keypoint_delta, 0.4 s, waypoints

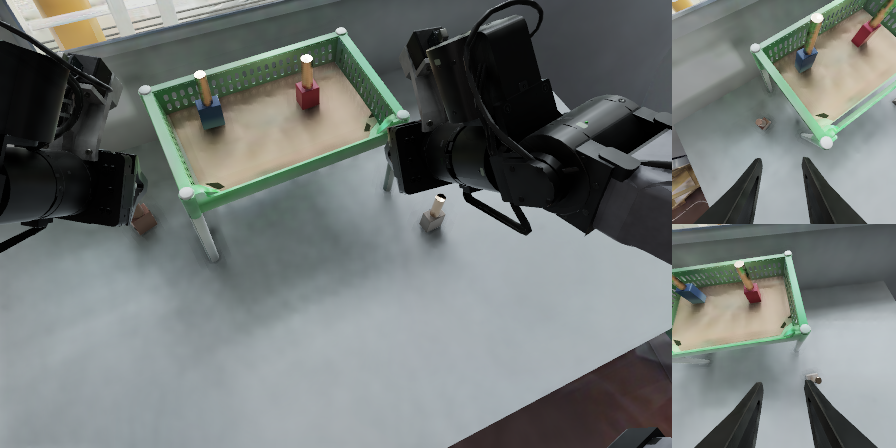R 98 420 349, -25 72 65, 94 3 33, 45. L -221 423 295, 9 80 59, 99 1 -15, 44. Camera 629, 3 86 51, 100 -3 0

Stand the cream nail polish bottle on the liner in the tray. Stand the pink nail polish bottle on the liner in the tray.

R531535473518513500532511487 L473518467487494518477494502
